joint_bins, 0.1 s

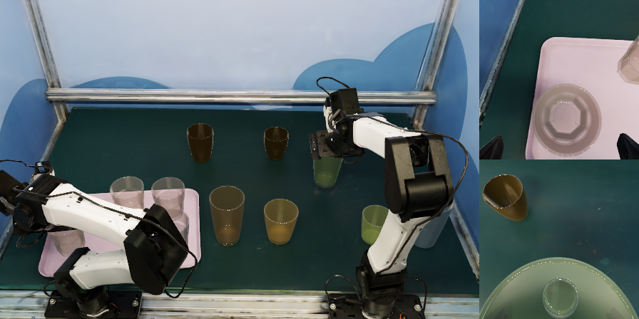R joints 11 81 57 -25 2 2, 379 -236 154, 64 9 -76, 15 -99 0, 81. L joints 67 33 34 -62 34 48, 143 405 141, 67 14 -73, 19 -98 -2, 97. Camera -622 -20 963, 76 1 -65, 2 -100 0

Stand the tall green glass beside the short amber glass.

135 106 116 117 133 134 194 128 128 128 128 128 128 255
